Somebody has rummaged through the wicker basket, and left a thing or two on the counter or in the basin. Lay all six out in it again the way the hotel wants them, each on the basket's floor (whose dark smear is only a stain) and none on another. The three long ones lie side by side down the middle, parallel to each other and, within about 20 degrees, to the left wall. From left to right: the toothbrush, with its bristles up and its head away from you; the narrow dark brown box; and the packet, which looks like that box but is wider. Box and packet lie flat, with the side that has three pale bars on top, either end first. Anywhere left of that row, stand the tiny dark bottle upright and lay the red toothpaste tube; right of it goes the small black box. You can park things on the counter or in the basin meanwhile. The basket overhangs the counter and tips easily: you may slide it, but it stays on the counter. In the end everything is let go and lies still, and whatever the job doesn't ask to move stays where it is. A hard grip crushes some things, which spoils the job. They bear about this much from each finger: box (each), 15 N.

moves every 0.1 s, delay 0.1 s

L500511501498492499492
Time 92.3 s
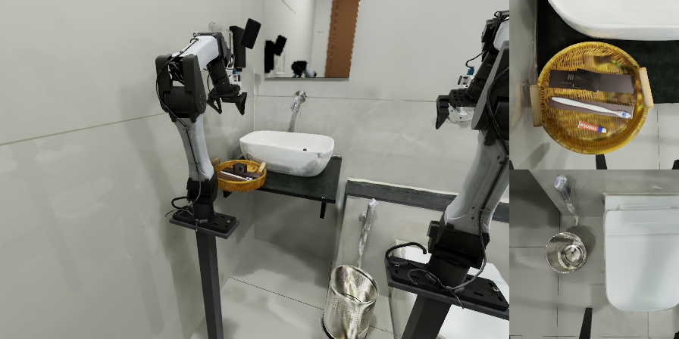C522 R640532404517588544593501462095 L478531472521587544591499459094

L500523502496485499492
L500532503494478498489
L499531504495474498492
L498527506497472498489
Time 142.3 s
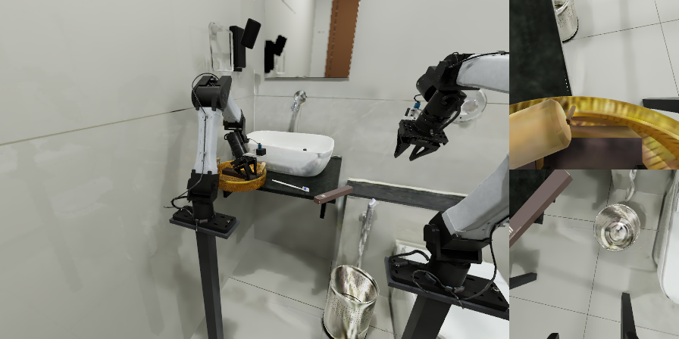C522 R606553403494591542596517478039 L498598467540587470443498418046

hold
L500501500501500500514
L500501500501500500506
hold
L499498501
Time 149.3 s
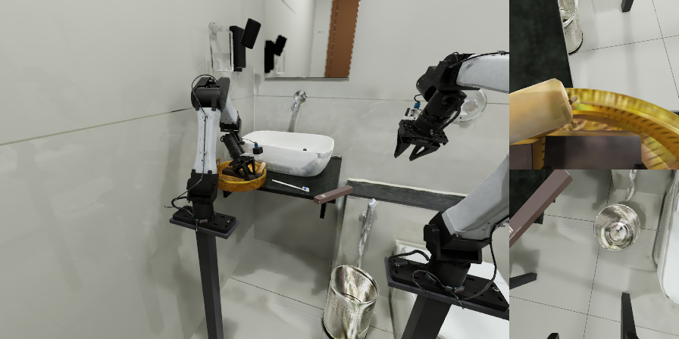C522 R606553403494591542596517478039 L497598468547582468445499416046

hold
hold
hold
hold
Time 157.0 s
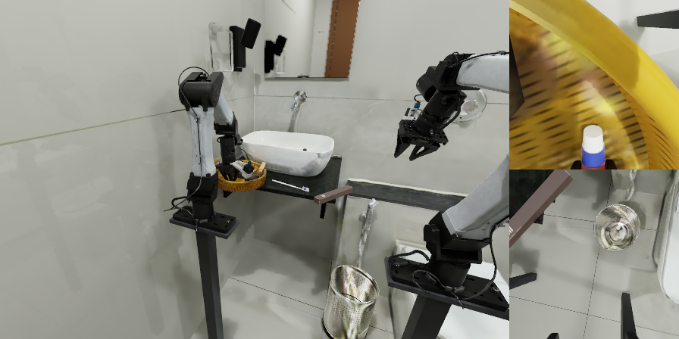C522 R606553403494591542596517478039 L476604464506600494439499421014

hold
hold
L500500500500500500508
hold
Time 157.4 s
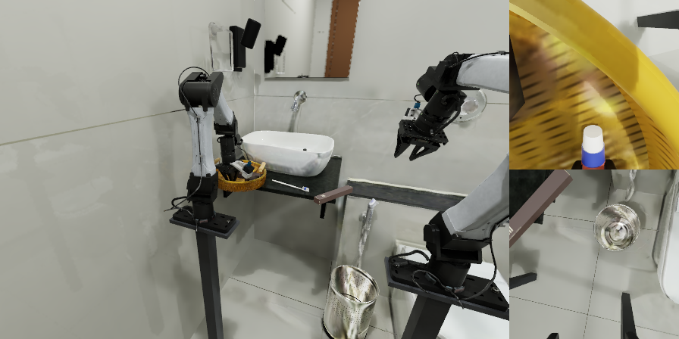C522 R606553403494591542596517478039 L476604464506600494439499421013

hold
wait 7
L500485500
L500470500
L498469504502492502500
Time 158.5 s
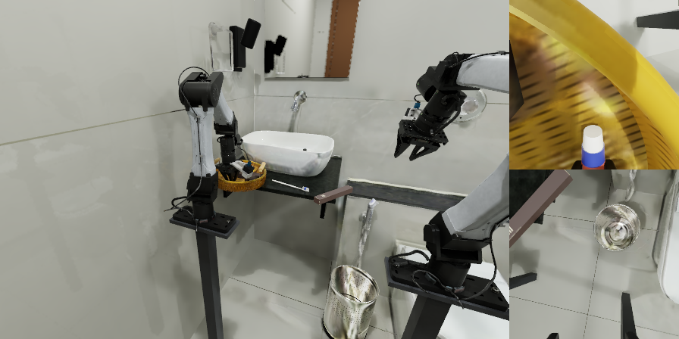C522 R606553403494591542596517478039 L476603464506600493439498421013

L496473508505484503500
L493483506505477505500
L491489507504473507500
L490490510505471508500
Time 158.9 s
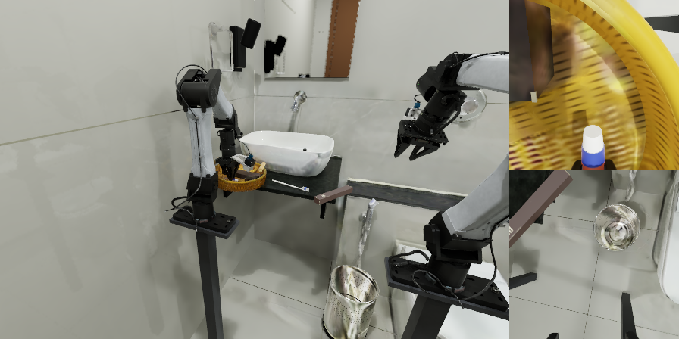C522 R606553403494591542596517478039 L476598466505600496449500414013

L490489512507470508500
L491488515508470508500
L491486517510469508500
L491485520511469507500
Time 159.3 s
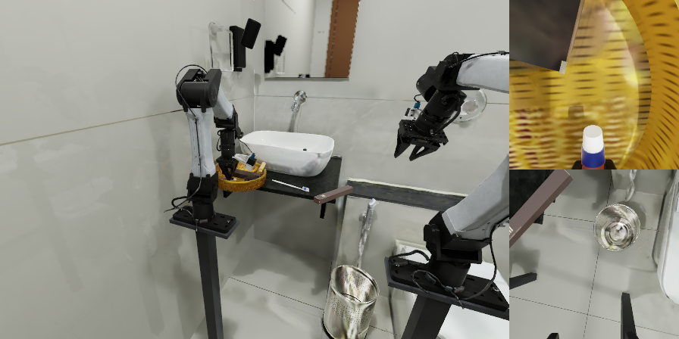C522 R606553403494591542596517478039 L474597467499600498474498404013

L491486520512469507500
L491486521512470507500
L492486521513470507500
L492485522514470506500
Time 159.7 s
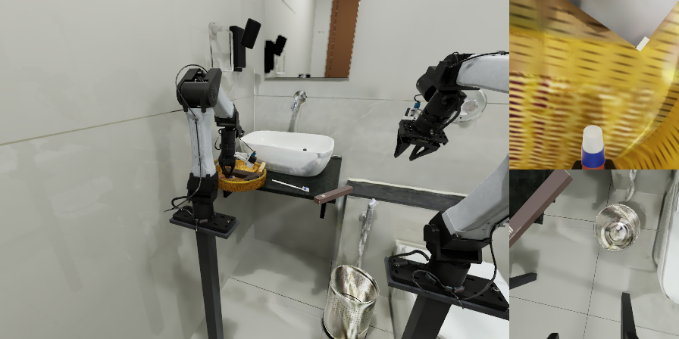C522 R606553403494591542596517478040 L472596470492600502501503400013

L491486521514469506500
L491487522514469505500
L491486522515469505500
L492487523516470505500
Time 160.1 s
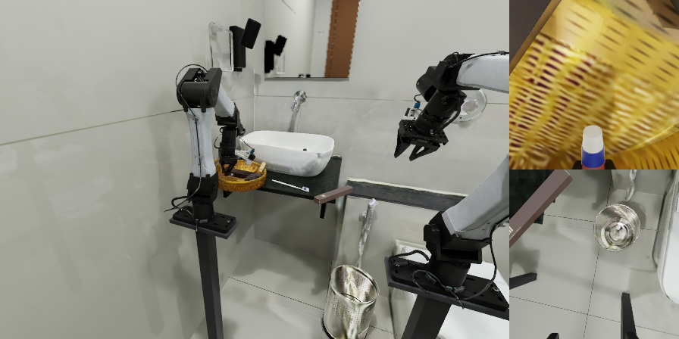C522 R606553403494591542596517478040 L470595473486599507527511404013

L492488522516470505500
L492487522516470504500
L491487523517470504500
L491488523517470504500
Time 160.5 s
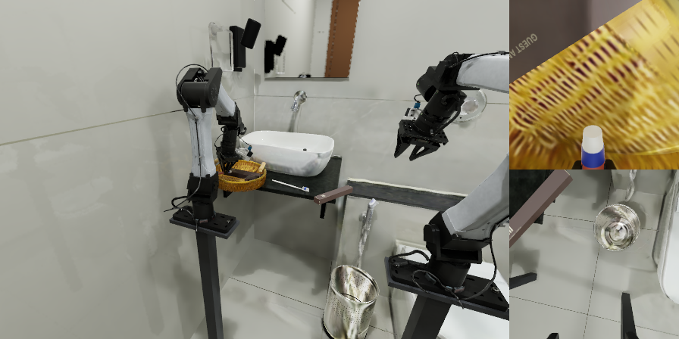C522 R606553403494591542596517478040 L468594476481597512551520416013

L491489523517470504500
L491491523517471504500
L491491523517471504500
L492494522517473504500
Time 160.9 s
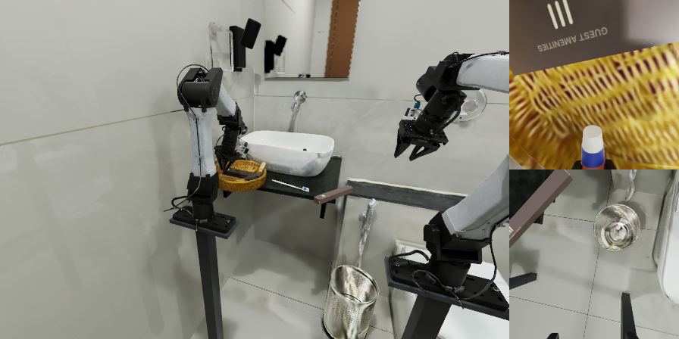C522 R606553403494591542596517478040 L466593478475596515570529435013

L492496522517473504500
L493503520515479504500
L494509517513485504500
L495512515510490504500
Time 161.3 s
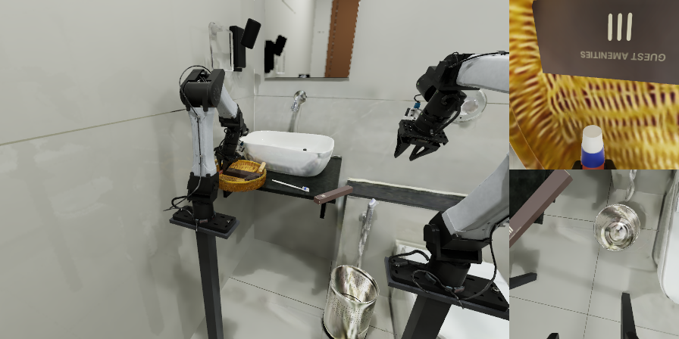C522 R606553403494591542596517478040 L465595481470594518581535454013

L495512511508493504500
L495510510507494503500
L495504510507495503500
L496503509507496503500
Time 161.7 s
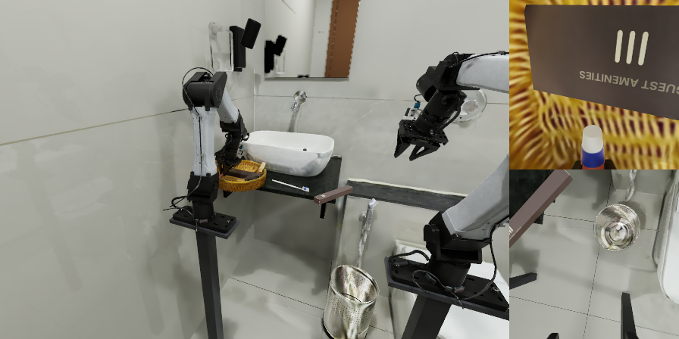C522 R606553403494591542596517478040 L465600482468593519583537459013

L496504509506497504500
L495506507505497504500
L495507506505497504500
L495505506505498504500
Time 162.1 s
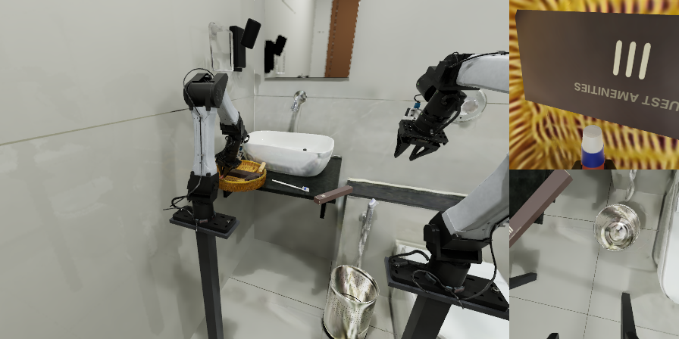C522 R606553403494591542596517478040 L465602483468593520584537460013

L495502507505498504500
L496499508505498503500
L496498508505498503500
L496498507504498503500
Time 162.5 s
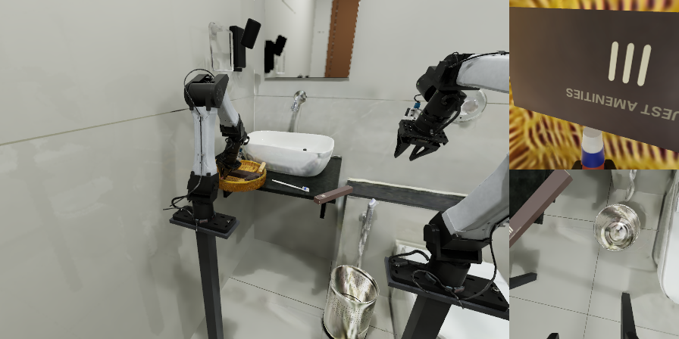C522 R606553403494591542596517478040 L465603483468593520584537461013

L496498506504498504500
L496498506504498504500
L496498505504498503500
L497498503503498502500
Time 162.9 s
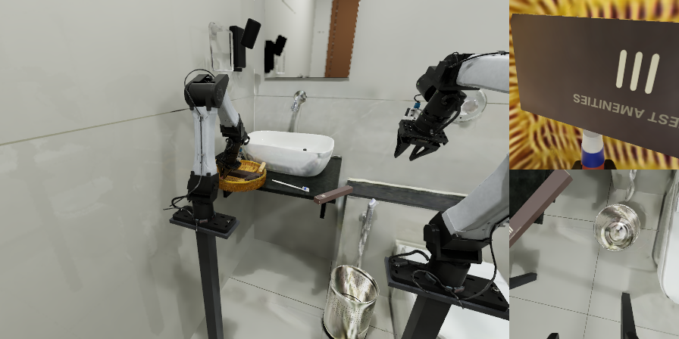C522 R606553403494591542596517478040 L465603484467592522584539462013

L498499502
hold
hold
hold
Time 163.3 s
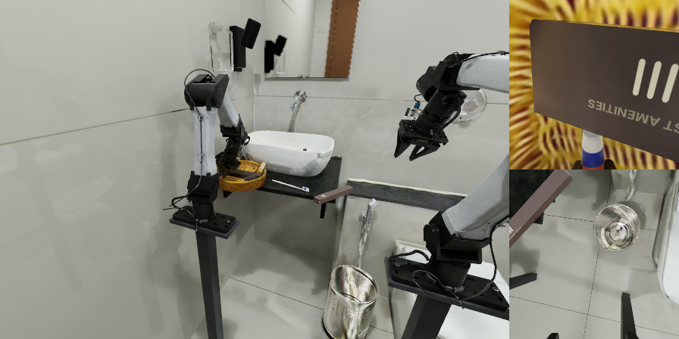C522 R606553403494591542596517478040 L464603485465591523584542464013

hold
hold
L500500499499500500514
L500500499499500500514
L500500499499500500508
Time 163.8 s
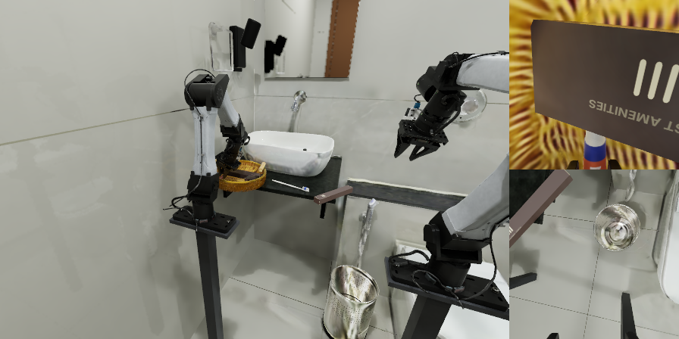C522 R606553403494591542596517478040 L464603485464590524583542465023

L502501498
L503501498
L503501499
L508488497
L514475495
L518466495501498498500
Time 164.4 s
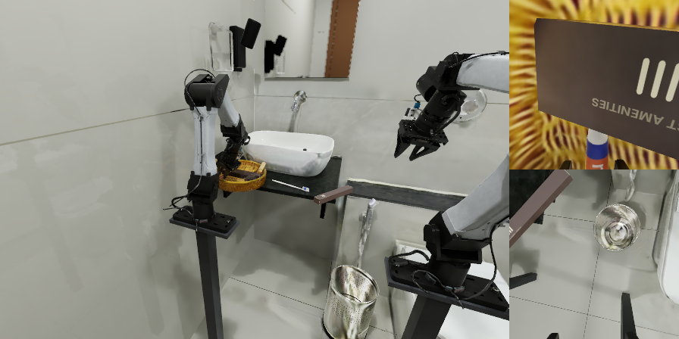C522 R606553403494591542596517478040 L464602484464591522583542464026

L517458497504494497500
L512464499506486496500
L508474500507480496500
L506484500507476495507
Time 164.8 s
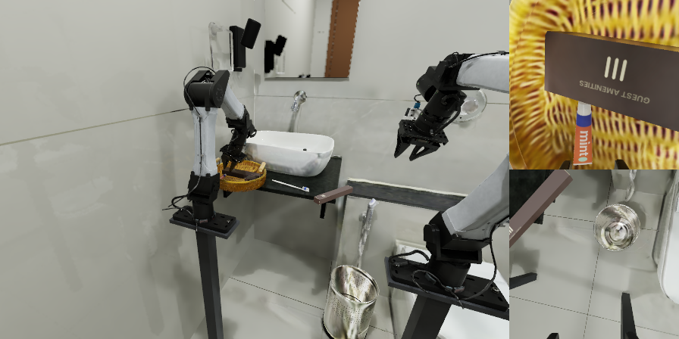C522 R606553403494591542596517478040 L471593484466591523586540470026

L505490500508474495507
L505494502508473494507
L506497504508472494500
L506497505509472494505
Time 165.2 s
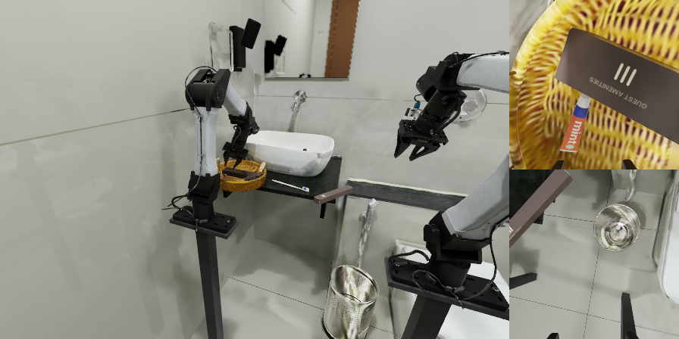C522 R606553403494591542596517478040 L473591484466592521593536494035

L507497506509472494500
L506497506509472494505
L506497506509471494500
L506497506509471494505
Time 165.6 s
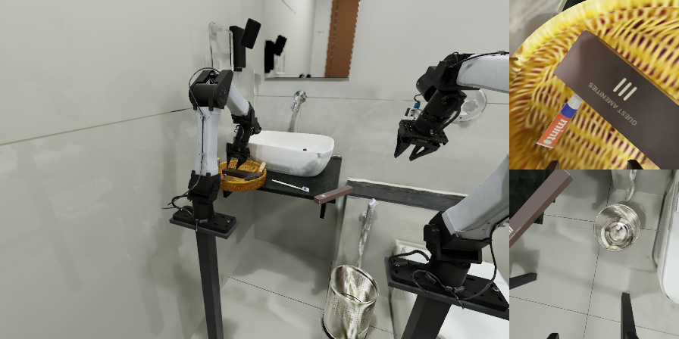C522 R606553403494591542596517478040 L475592486467592518593529521042

L506497506509471494500
L506497506509471494505
L506497505509471494500
L506497505509472494505
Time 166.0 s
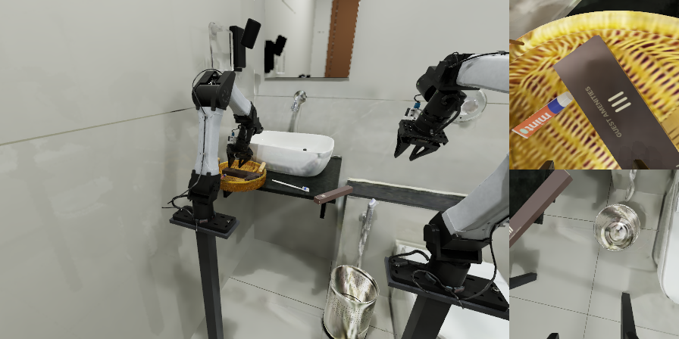C522 R606553403494591542596517478040 L478592488468593517585520549048

L506497505508472495500
L506497505508472495505
L506498505508471495500
L506498504508471494500
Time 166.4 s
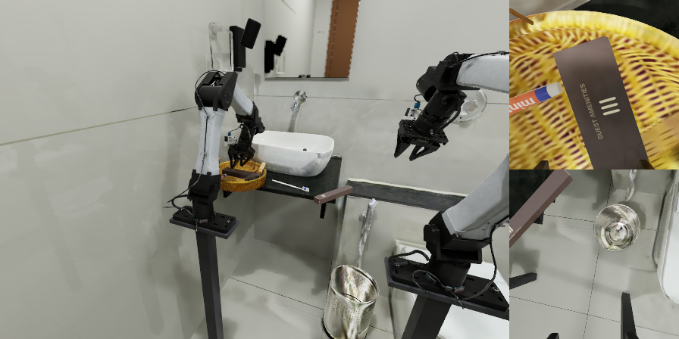C522 R606553403494591542596517478040 L480593489470594516570510571054

L505498504508471494500
L503497503506480496500
L501497501503488499500
L499497500501494500500
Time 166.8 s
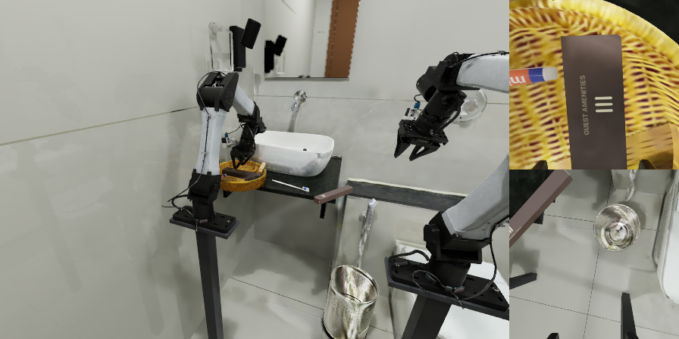C522 R606553403494591542596517478040 L482593491472595516551501586055

L499497500500497501500
L498497500
L498496500
L498497500
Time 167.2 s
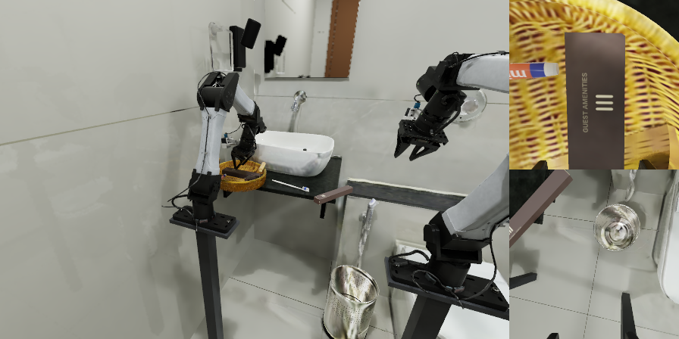C522 R606553403494591542596517478040 L482593491472595515547500588055

L498498499
L497499499
L498500500
hold
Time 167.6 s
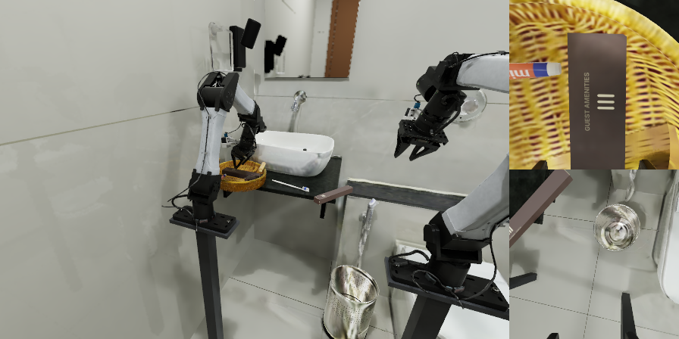C522 R606553403494591542596516478040 L482592490472595515547500588055

hold
hold
hold
hold
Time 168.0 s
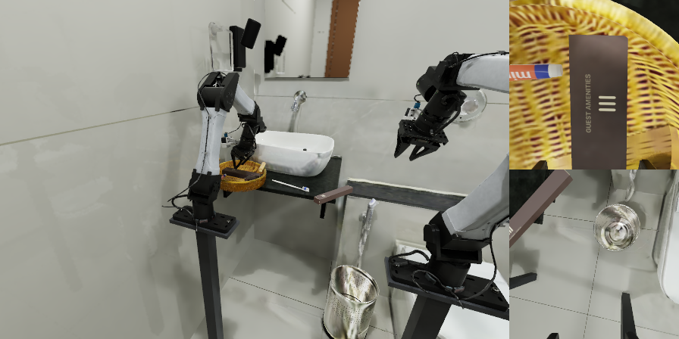C522 R606553403494591542596516478040 L482592490471595515547501588055

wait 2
L497508502
L495514503
L494519504
L494518502
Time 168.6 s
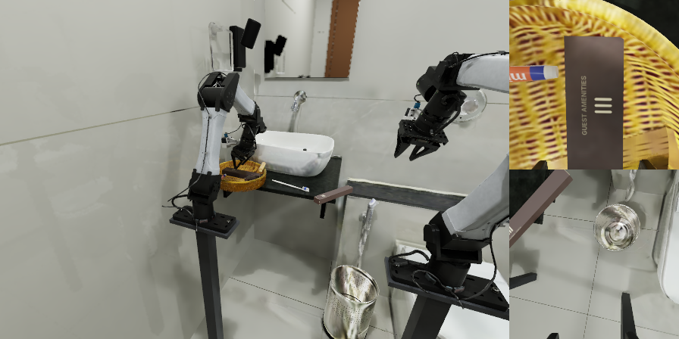C522 R606553403494591542596516478040 L482593491471594515547500588055

L494517501
L495515501
L495515500
L495516499
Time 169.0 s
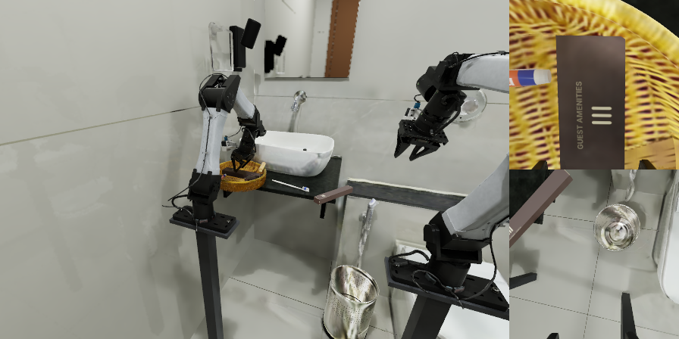C522 R606553403494591542596516478040 L482597492471594516547500588055

L495516499
L495515499
L495513499
L495510499500499500495
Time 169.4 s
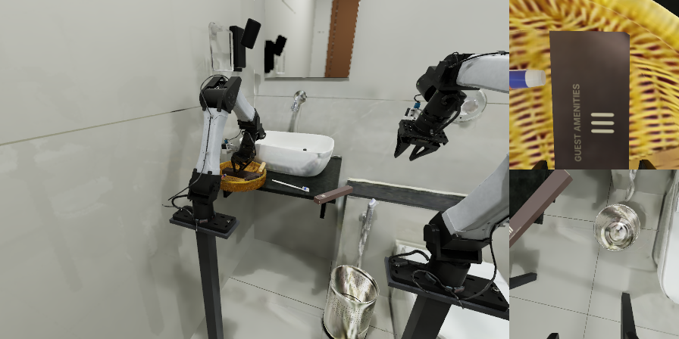C522 R606553403494591542596516478040 L482600492471594516547500588055

L495508499500499500495
L495507498500499500495
L494507497499499500495
L494506497499499500495
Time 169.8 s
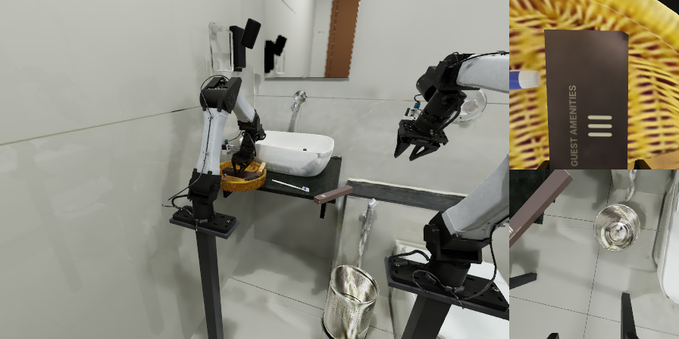C522 R606553403494591542596516478040 L482601492471594516547499588048

L495506497499499500495
L496505498499500500495
L498503498499500500495
L499501499500500500495
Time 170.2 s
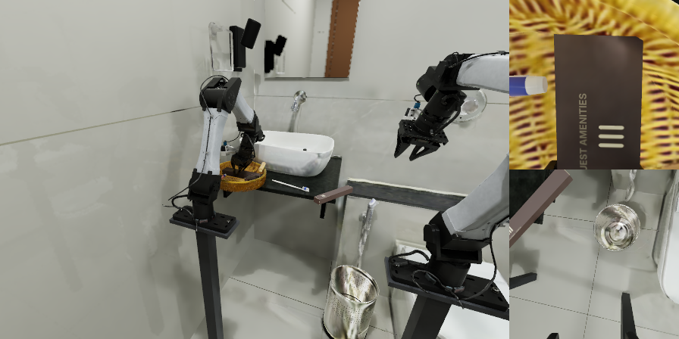C522 R606553403494591542596517478040 L480602492471594515547500589041

L500501499
hold
hold
hold
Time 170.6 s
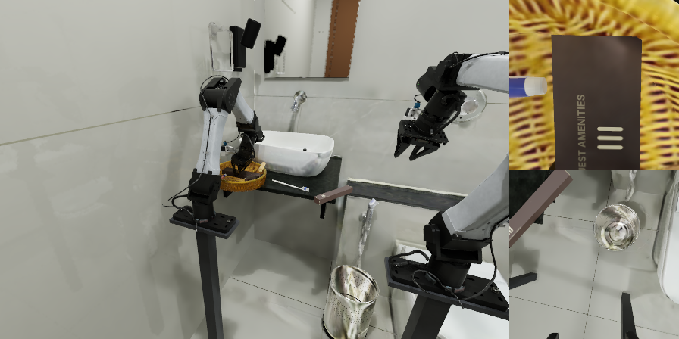C522 R606553403494591542596516478040 L480603492471594515547500589037

hold
L500500499500500500495
L500500499500500500495
L500500500500500500495
L500500499500500500495
L500500499500500500495
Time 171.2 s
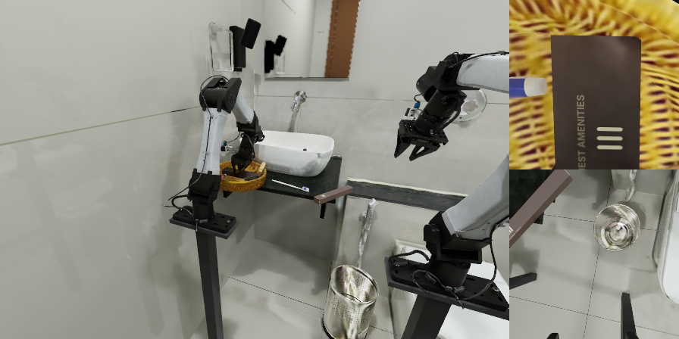C522 R606553403494591542596516478040 L480603492471594516547500588034

L500500499500500500495
L500500499500500500509
hold
hold
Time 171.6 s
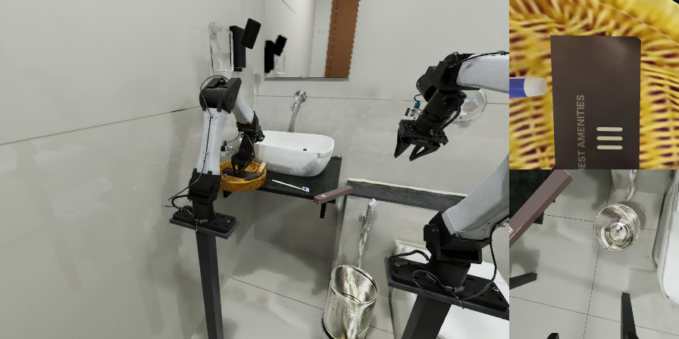C522 R606553403494591542596516478040 L480603492471594516547500588034

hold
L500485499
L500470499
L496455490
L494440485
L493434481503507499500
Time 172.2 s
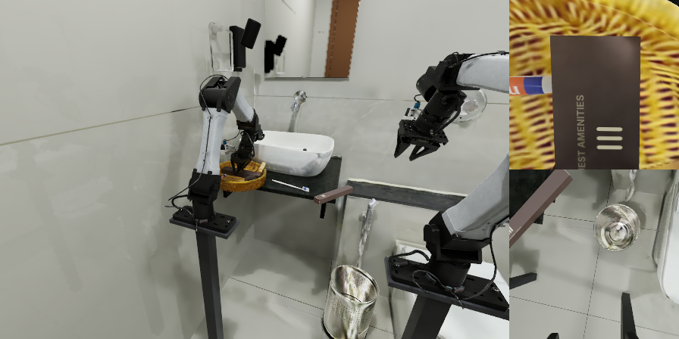C522 R606553403494591542596516478040 L479599490470594513547503588034

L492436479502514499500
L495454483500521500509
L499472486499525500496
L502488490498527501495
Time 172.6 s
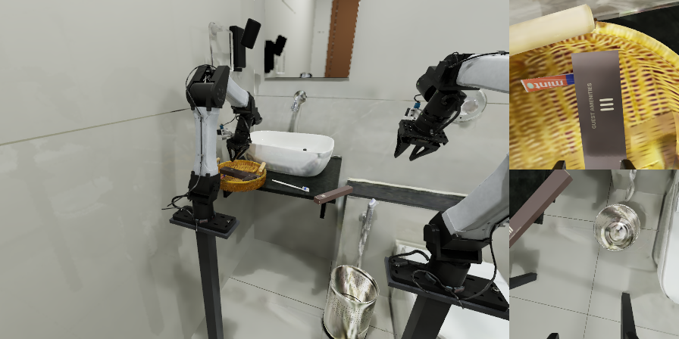C522 R606553403494591542596516478040 L478582485473594521558499582033

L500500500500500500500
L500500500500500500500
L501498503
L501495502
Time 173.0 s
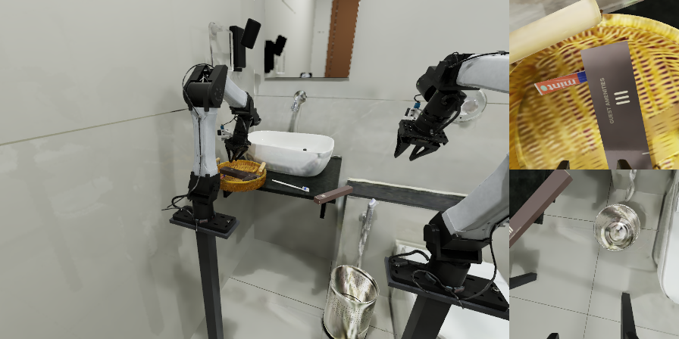C522 R606553403494591542596516478040 L477583482473594519565503576029

L501494502
L501494502
L506500505501494500515
L511505507500490500515
L514508509499487501508
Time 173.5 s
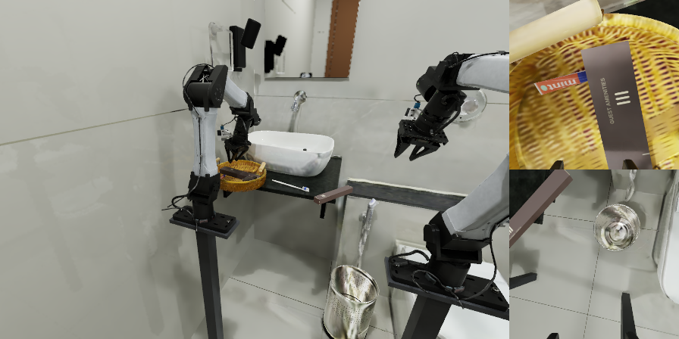C522 R606553403494591542596516478040 L477584482472594518563504577040

L512504507500490501500
L510500505501490501516
L507498504502491501516
L508499506501491501508
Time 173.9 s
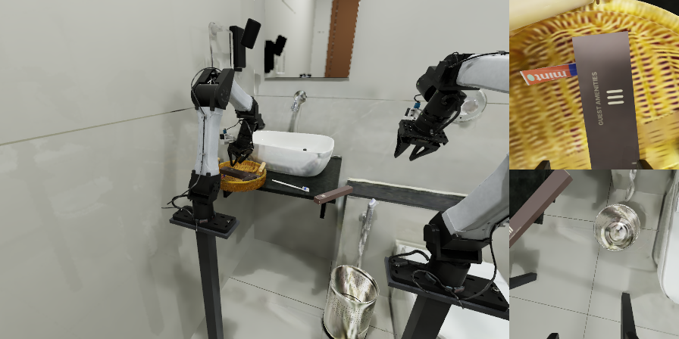C522 R606553403494591542596516478040 L480588484470594514556506583055

L508500505500491501500
L508500504500492501500
L508500503500492501500
L508499502500493501500
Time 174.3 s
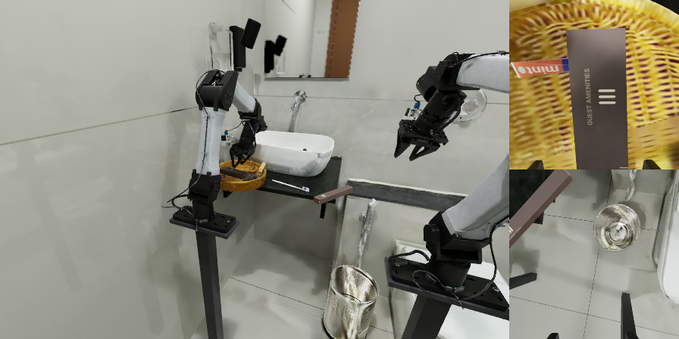C522 R606553403494591542596516478040 L481590486468594511550507587059

L506498502500495501500
L504496501500496501500
L503495500
L503494501
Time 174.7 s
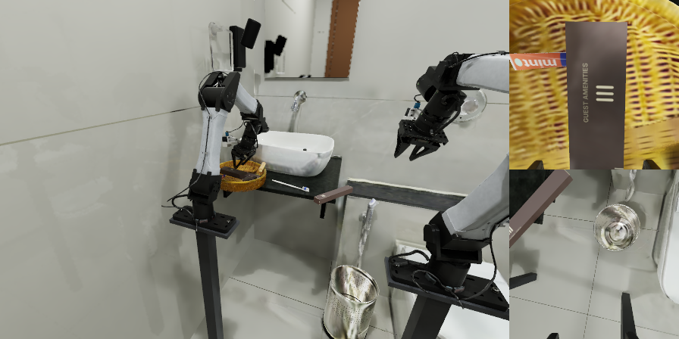C522 R606553403494591542596516478040 L482591486467594509546507589059

L503495500
L503495501
L502496500
L501497500
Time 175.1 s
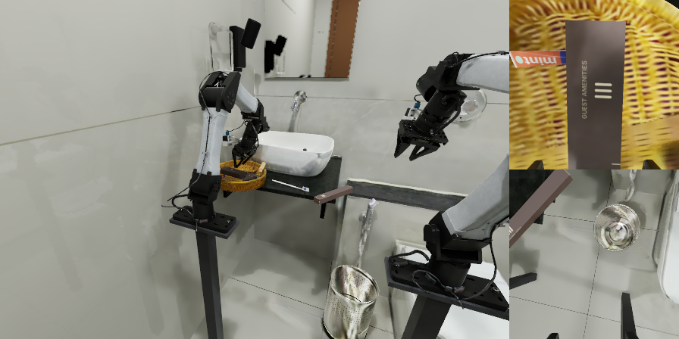C522 R606553403494591542596516478040 L483590486467594509545507589059

hold
hold
hold
hold
